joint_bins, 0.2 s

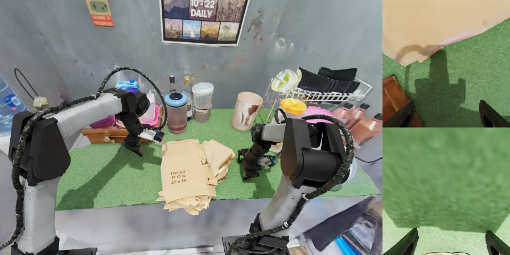R joints -14 102 60 -48 -9 77, 293 -358 18, 3 16 -99, -100 4 -3, 85. L joints -28 123 111 -76 13 84, 360 77 122, -6 -23 -97, -93 37 -3, 80. Camera -83 -65 637, 73 -8 -67, -8 -100 4

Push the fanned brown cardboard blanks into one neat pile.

128 127 126 130 129 129 230 128 129 129 127 128 128 218
